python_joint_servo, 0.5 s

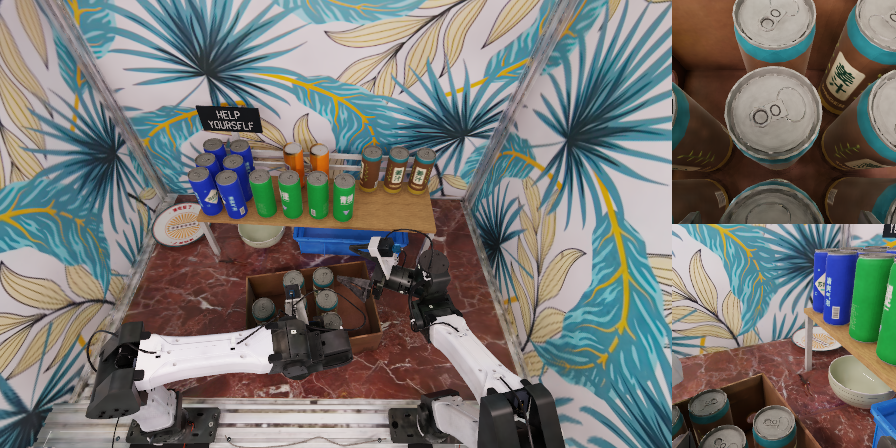R joints 11 67 34 32 -59 0, 284 -100 278, 34 94 -1, 94 -34 -2, 85. L joints -77 98 80 -67 -43 -85, 185 16 165, 67 10 -74, 16 -99 1, 70. Camera -98 -59 896, 63 -2 -78, 0 -100 2
right.servo_j([0.200, 1.165, 0.600, 0.562, -1.025, 0.002])
right.gripper.move(0.085)
left.servo_j([-1.342, 1.705, 1.392, -1.178, -0.752, -1.481])
left.gripper.move(0.070)

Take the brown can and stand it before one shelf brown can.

right.gripper.move(0.086)
left.servo_j([-1.343, 1.721, 1.281, -1.071, -0.751, -1.481])
